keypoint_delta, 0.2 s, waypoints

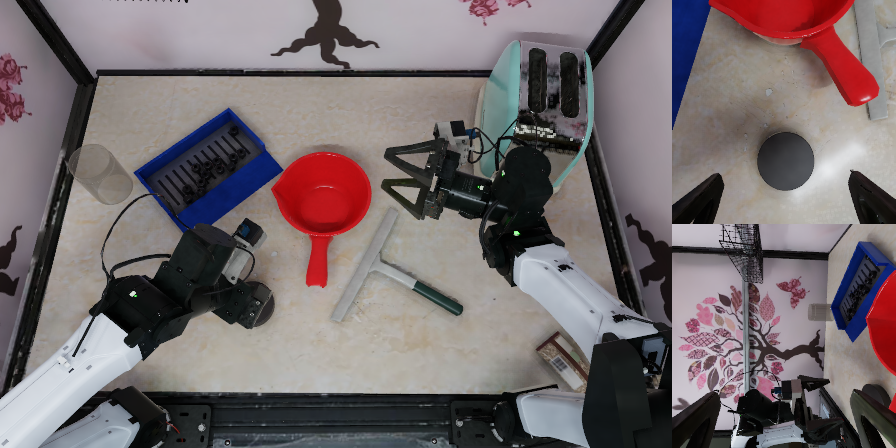R 87 613 351, -94 5 35, 6 100 2, 92. L -149 744 220, 28 87 41, 84 -1 -55, 93. Camera 875, 0 92 40, 100 0 0

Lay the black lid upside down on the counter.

R500500500500496500500505501 L500500501508496499500499504
